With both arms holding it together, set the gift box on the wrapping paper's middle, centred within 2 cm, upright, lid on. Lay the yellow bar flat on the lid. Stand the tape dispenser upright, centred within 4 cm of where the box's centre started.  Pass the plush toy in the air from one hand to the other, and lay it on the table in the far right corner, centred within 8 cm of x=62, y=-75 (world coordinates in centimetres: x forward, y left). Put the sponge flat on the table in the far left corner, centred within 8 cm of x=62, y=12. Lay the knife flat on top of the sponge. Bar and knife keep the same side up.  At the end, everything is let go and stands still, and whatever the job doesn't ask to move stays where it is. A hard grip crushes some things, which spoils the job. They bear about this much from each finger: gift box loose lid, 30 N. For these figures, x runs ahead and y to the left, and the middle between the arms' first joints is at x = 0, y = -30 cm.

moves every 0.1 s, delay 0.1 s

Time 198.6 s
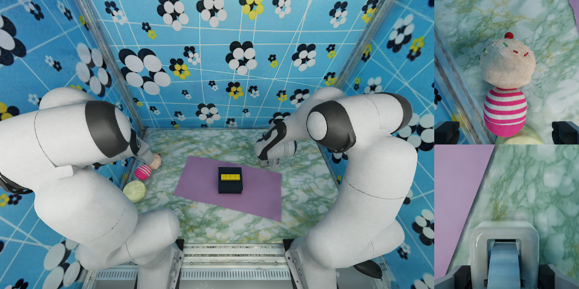C551 R572714394499600499488501599053e582573325 L402689375500600500588500453078e433559297

R475447510501514499500
R464459512501518499500
R458472514500520498500
R457483516499522498500
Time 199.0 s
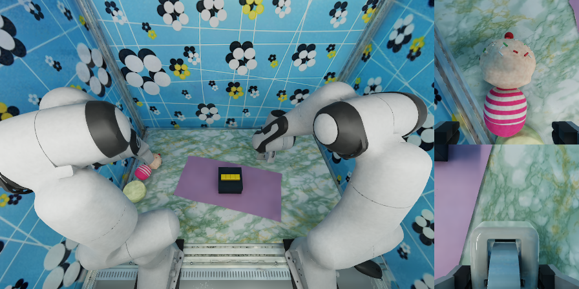C551 R564703398498600500501500600053e581569319 L402689375500600500588500453078e433559297

R458489518499523498500
R459493522499523497500
R459497524499524497500
R458498525499524498500
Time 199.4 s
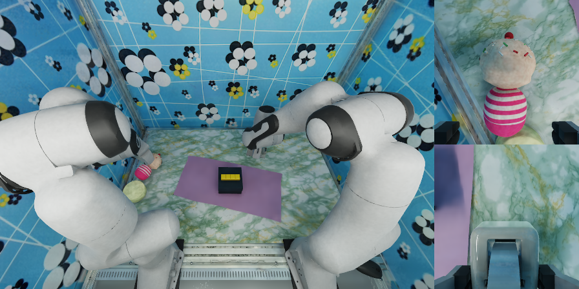C551 R551701401498600500522501598053e577570320 L402689375500600500588500453078e433559297

R456498525500524498500
R456496525500524498500
R456495525500524498500
R456494526499524498500
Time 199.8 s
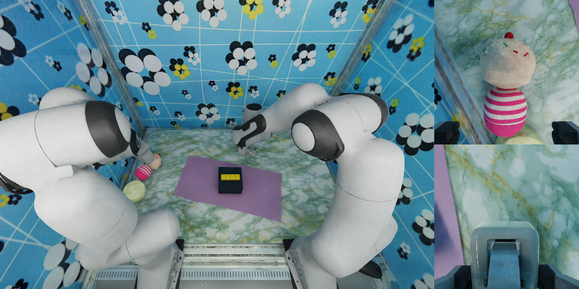C551 R538702407498600500544501590053e570575323 L402689375500600500588500453078e433559297

R456494526499524498500
R455494527500524498500
R455494527500524498500
R455493526500524498500
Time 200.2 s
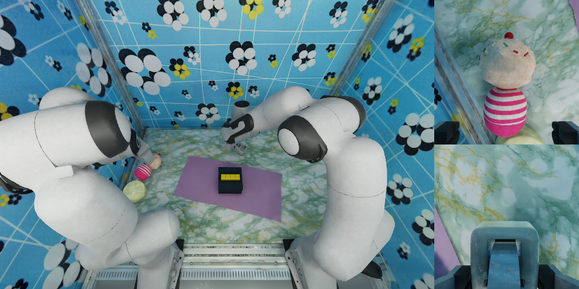C551 R526702412498600500563502578053e564581326 L402689375500600500588500453078e433559297

R454493526500524498500
R454492527500524498500
R454492527500524497500
R455496527500524497500
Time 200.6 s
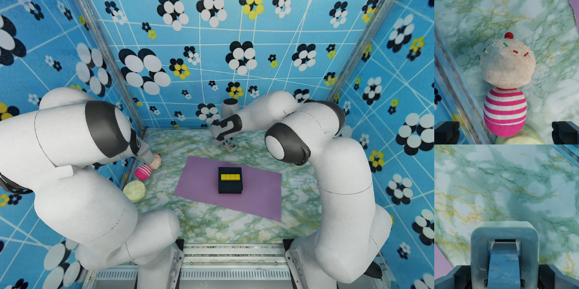C551 R513703418498600499579502561053e557588329 L402689375500600500588500453078e433559297

R457499526501523497500
R469498521501516498500
R477503518501512497500
R482506515501511497500
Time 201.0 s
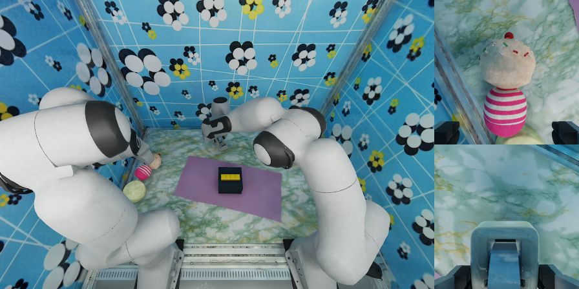C551 R501706423498600499589502546053e551596332 L402689375500600500588500453078e433559297

R488501512501509497500
R490502510501506498500
R492501508501505498500
R493501507501504498500
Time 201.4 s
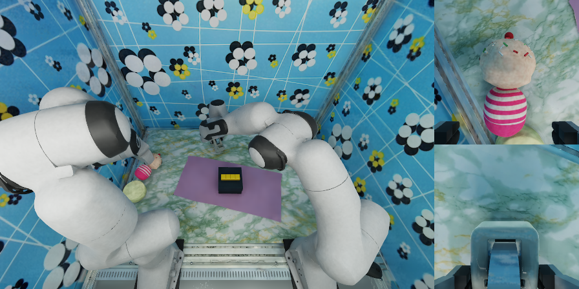C551 R499711424498600498591502540053e549602334 L402689375500600500588500453078e433559297

R494497507502504498500
R494496507502503498500
R494495507502503498500
R494495507503503498500
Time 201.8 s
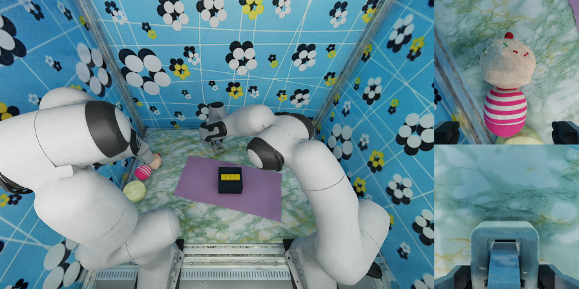C551 R499715424499600498592502539053e548604335 L402689375500600500588500453078e433559297

R494498507502503498500
R494501507502503498500
R494503507502502498500
R495503507502502498500
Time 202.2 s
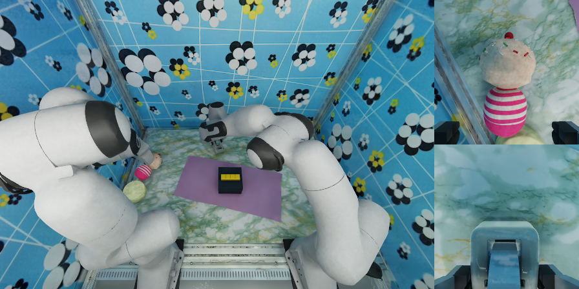C551 R499715424499600498592502539053e548604335 L402689375500600500588500453078e433559297

R495503507502502498500
R495502507502502498500
R495502507502502498500
R495502507502502498500
R495503507502502498500
R495502507502502498500
R495502507502502498500
R495502507502502498525
R495502507502502498525
R495502507503502498518
R496500505502502498500
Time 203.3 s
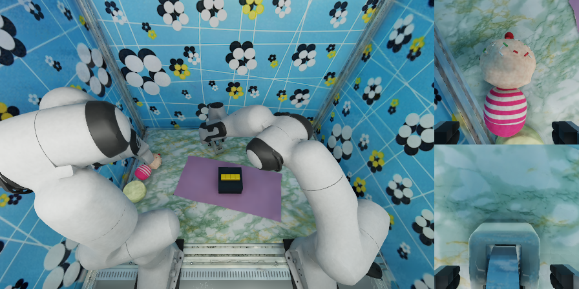C551 R498716425499600498592502539079e548605335 L402689375500600500588500453078e433559297

R497497502
R498495501
R500494500
R501494500
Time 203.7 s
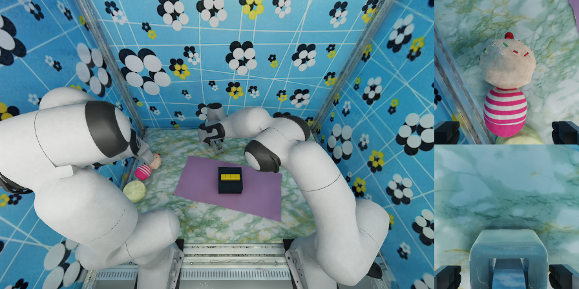C551 R497717426499600499592501538077e547607335 L402689375500600500588500453078e433559297

R501484500 L499510500
R501475499 L498521500
R501461499 L498535499
R502450496 L498549500
R507442492 L498560500
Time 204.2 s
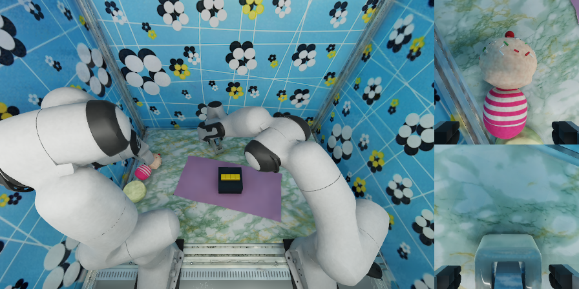C551 R496713428499600501592501538077e547606335 L402692375500600501589500454078e432559299

R512439488 L498565500
R522444480 L498561500
R530453474 L497554501
R530466473499501497500 L496539504
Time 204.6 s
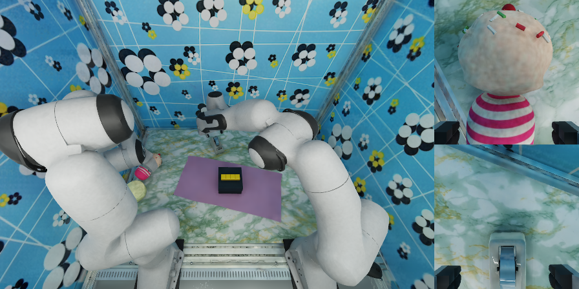C551 R497699429498600501593502537077e549599332 L402706374500600500589500454078e429564310

R532473470498500497500 L496525506
R530477471499499497500 L496515506
R529478472499498497500 L496510505
R527479475500498497500 L497508504
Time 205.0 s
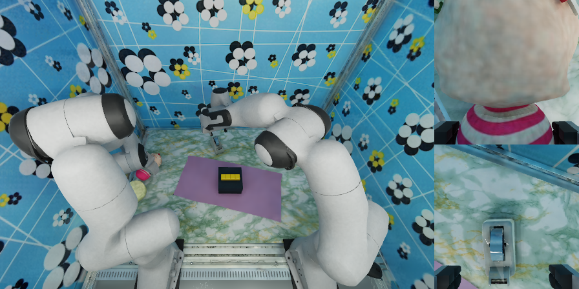C551 R502693425498600499594502535077e552591329 L402712374500600499589499454078e427568316

R525480476501498498500 L497509503
R522482478501498498500 L497509502
R520483479501497497500 L497509502
R519484480500497497500 L497509502
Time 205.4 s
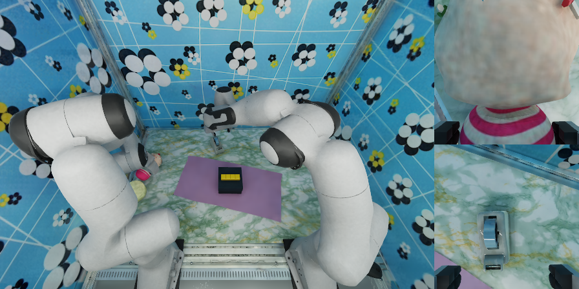C551 R506691422498600499594503535077e554587326 L402712374500600500589499454078e427568316

R519485481501497497500 L497509502
R519485481501497497500 L498509502
R518486482501497497500 L498509502
R515487483501497497500 L499508502
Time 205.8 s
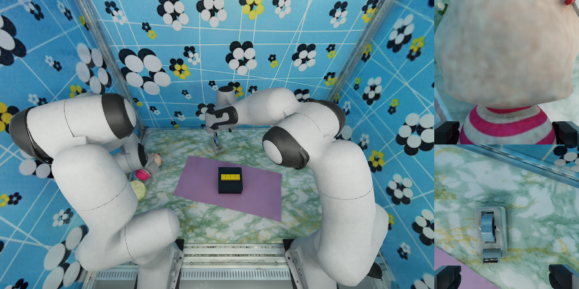C551 R508689421497600499594503535077e555585325 L402712374500600500589500454078e426568317

R513489484501497497500 L499506502
R512490485501497497500 L499505502
R512491486501497497500 L499504502
R512490486501497497500 L499504502
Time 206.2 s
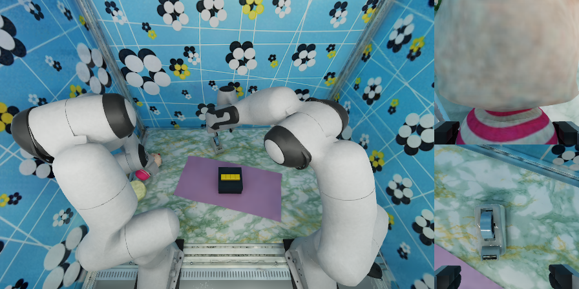C551 R509688420497600499594503534077e556584324 L402713374500600500588500453078e426569317

R512490487501497497500 L499504502
R510491487500497497500 L499504502
R510493488500498497500 L499504501
R509495488500498497500 L499504501
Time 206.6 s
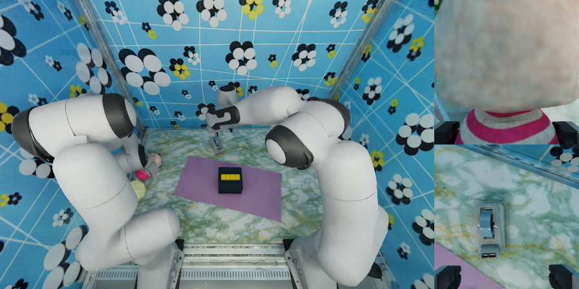C551 R510687420498600500593502535077e556583324 L401713375500600500588500453078e426569318

R509496488500498497500 L499502501
R509496488500498498500
R509495489
R510495489
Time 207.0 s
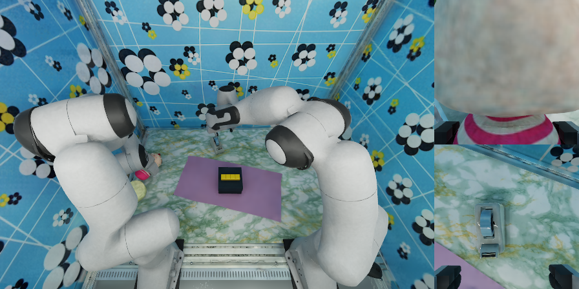C551 R510687420498600500593502536077e556582323 L401714375500600500588500453078e426569318

R509495489
R509495489
R509495489
R509495489
R509495489
R508495490
R506496492
R504498495
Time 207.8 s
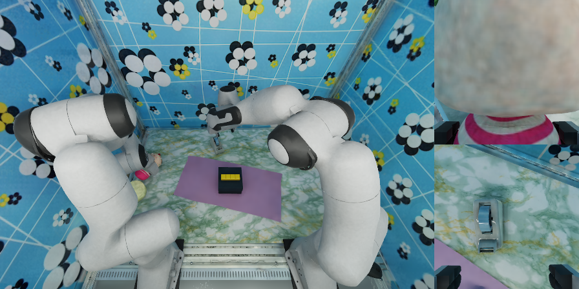C551 R511686418499600500593501537077e557581322 L401714375500600500588500453078e426569318

R502500498
R501502500
R501502500
R500502501
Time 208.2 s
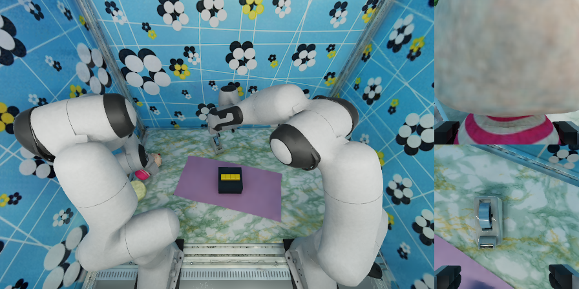C551 R512685417499600500593501537077e558580321 L401714375500600500588500453078e426569318

R500502501 L500500499499500500495
L500500499499500500495
L500500499499500500491
L500500499499500500491
L500500499499500500491
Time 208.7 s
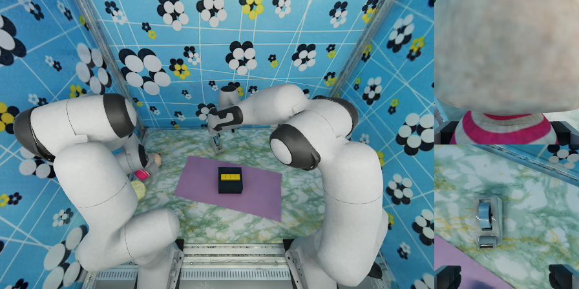C551 R512686417499600500593501537077e558580321 L401714375500600500588500453068e426569318

L500500499499500500491
L500500499499500500495
L500500499500500500495
R503499496499501504500 L500490500500500500495
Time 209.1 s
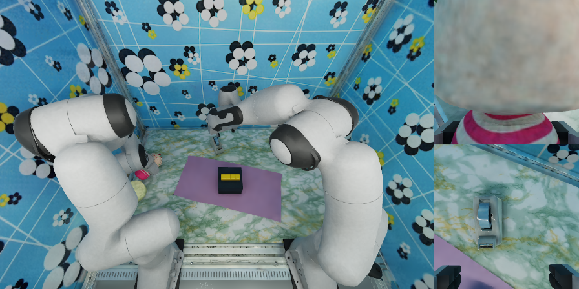C551 R512686417499600500593500537077e558580321 L401714375500600500588500453067e426569318

R507496492498503510500 L500480500500500500506
R511492486496504517500 L502466500
R515487481494505523500 L504453499
R517481477494506527500 L512445498
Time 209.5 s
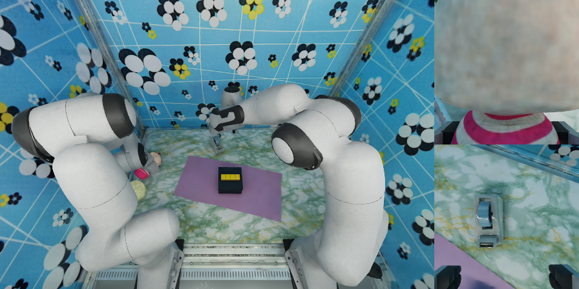C551 R513686416493600499593507536077e560578321 L401712375501600499588499453067e427568316

R517478475494506528500 L521443497
R516477473495507529500 L532449494
R515477473495507528500 L539457490
R514478474495507528500 L544464488
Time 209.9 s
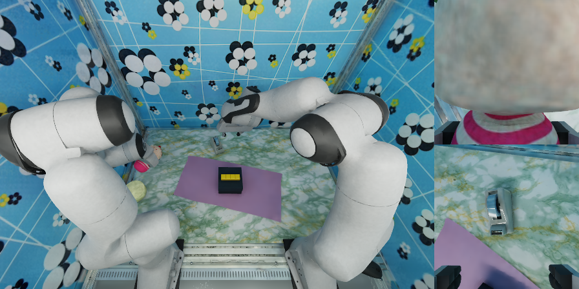C551 R519682410467594494590533530077e569572319 L406698378502600500588498452067e431562306

R514479474495506527500 L545468487500498501500
R513478474495506528500 L546471489499498498500
R513477475495506528500 L546472490499497496500
R513476476495506528500 L547474492499496493500
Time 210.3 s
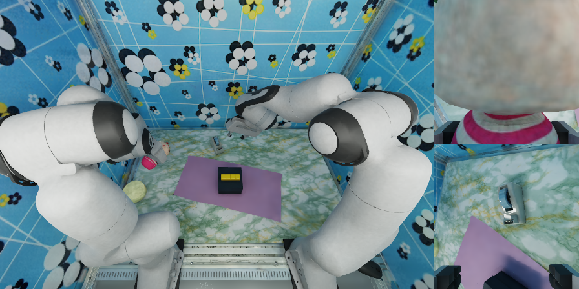C551 R524679404445583492580556523077e577568315 L418691378504600498588496452067e436559298

R513475477495506528500 L548476494499495490500
R512475477495506528500 L549478495498494487500
R512475478496507529500 L549480497497494485500
R512474479496507529500 L548481500496494483500
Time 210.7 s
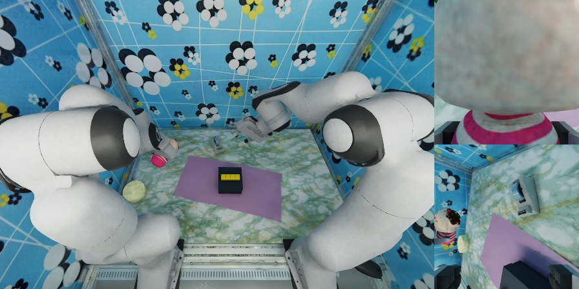C551 R530675397425566491565575515077e583565312 L432686377515599496589485457067e439557293

R512474480497507529500 L547482503496495482500
R513473481497507529500 L546482505496495481500
R514473482497508528500 L546483506496495481500
R515473483497508528500 L546485506496495481500
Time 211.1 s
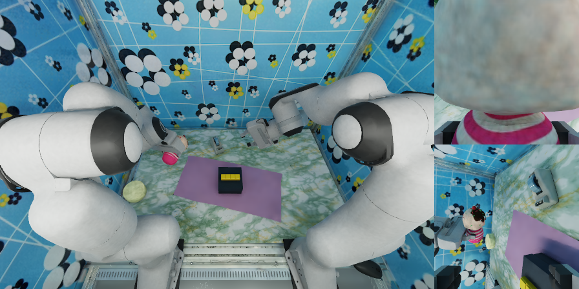C551 R534670391411544492544590507077e587563310 L447682379534594492586465463067e441557293

R516473484497509528500 L546487506496495481500
R514474486498508526500 L546490507496495481500
R513475488498508524500 L545492508495495481500
R508480495500507517500 L545493509494495481500
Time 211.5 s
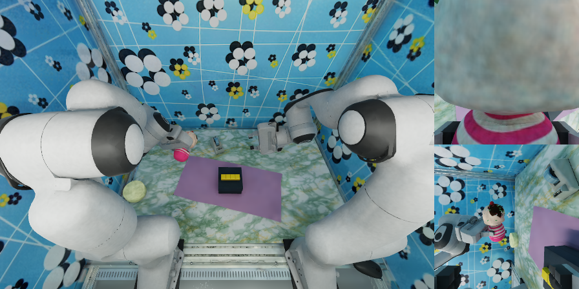C551 R539666384402521495521598500077e591563310 L461676380554584492579447469067e441557293

R504484500501506512500 L545494509494495481500
R500486504502504507500 L545494510494495481500
R498487506502504506500 L545495509494495481500
R498487507502504505500 L545494509494495481500
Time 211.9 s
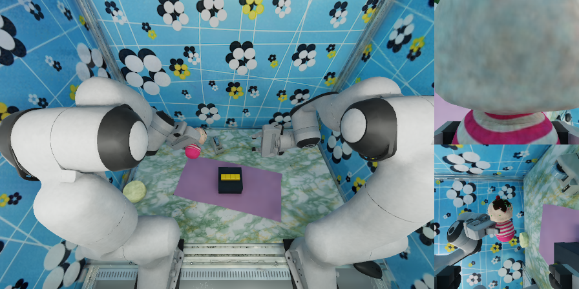C551 R541665382401513497513599498077e592563310 L475673382571570491567430477067e442558297

R499487507502504505500 L545494509494495482500
R499488507502503505500 L545494509494495482500
R499488507502503505500 L545494508494495481500
R499488507502503505500 L545495508494495481500
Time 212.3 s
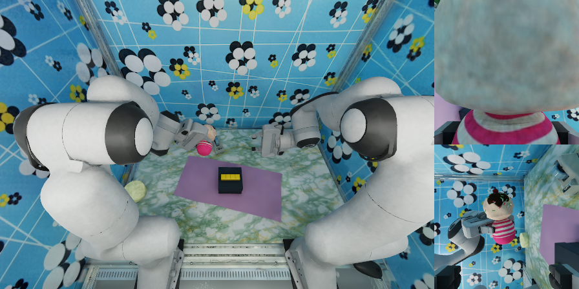C551 R541664382401513497513599498077e592563310 L489669385584554492552416484067e443560302

R499488507502503505500 L544495508494495481500
R499488507502504505500 L544496508494495481500
R499490506502503504500 L543496508494495482500
R500491506502503503500 L531499505496497487500
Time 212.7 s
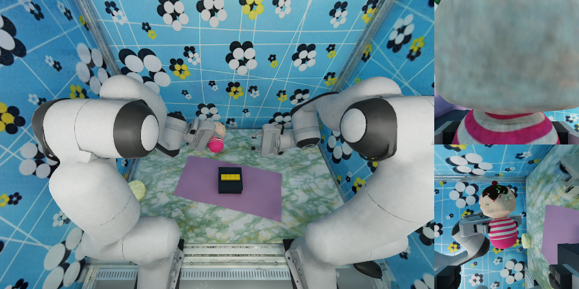C551 R540664382401511498511599498077e592563310 L502666387594535495534406492067e445562307

R500491505502502503500 L527500504496498489500
R500492505502502503500 L524499504496498490500
R500492505502502503500 L523498504496497490500
R500492505502503503500 L522499503497498492500
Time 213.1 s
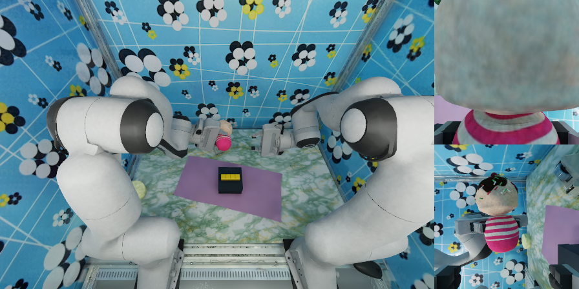C551 R540664383401511498511599498077e592563310 L511664389598522497522402496067e446564312

R500492505502503503500 L519501502497498493500
R500492505502503503500 L516502501498499494500
R500492505502502503500 L513502501498499495500
R500492505502502502500 L512503500498499496500
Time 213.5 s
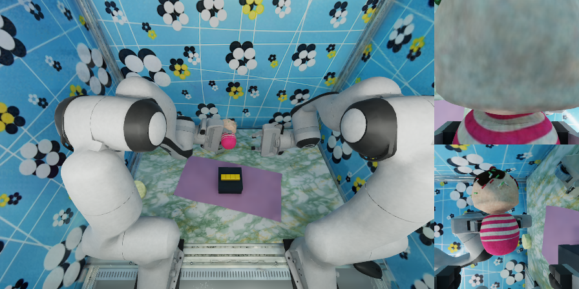C551 R540663383401511498511599498077e592563310 L516663390599514499514401498067e446565314

R500493504 L511502500498499496500
R499493503 L512502500498499496500
R499494503 L510502499498500497500
R499494503 L508504499
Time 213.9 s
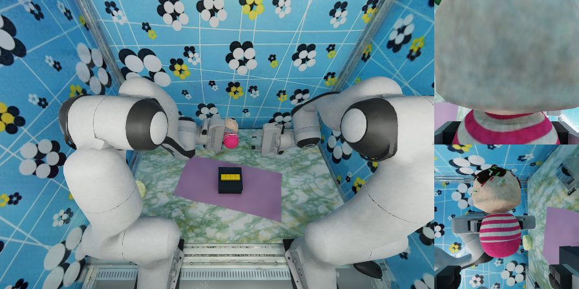C551 R541663383401510499510599499077e592563310 L519662391600510500510400499067e447566316

R499495503 L505504499
R499495503 L503504499
R499495503 L503504498
R499495503 L503504498
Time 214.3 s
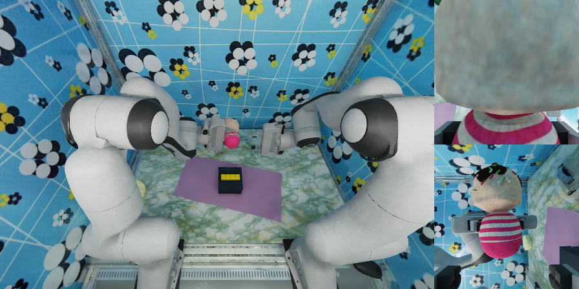C551 R541663383401510499510599499077e592563310 L520662391600509500509400499067e447566316

R499495503 L503504498
R499495502 L503504498
R499497501 L503504498
R499498500 L503504498
L502504498
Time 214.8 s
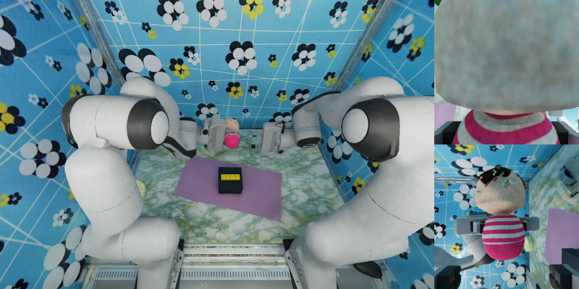C551 R540662384400509500509600500077e592563309 L520662391600509500509400499067e447567316

L502503498
L501502499
hold
hold
